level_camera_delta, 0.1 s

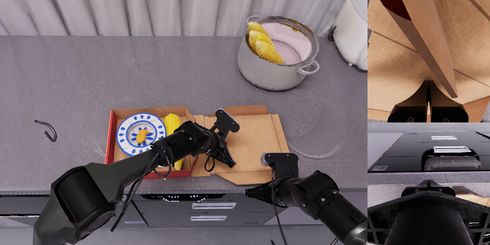R 231 670 190, -2 97 26, -100 -2 -1, 0. L 113 693 340, 41 85 34, -63 0 78, 0. Camera 711, 0 85 52, 100 0 0

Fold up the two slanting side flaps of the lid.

R499515510497500499500 L489526490494500507500
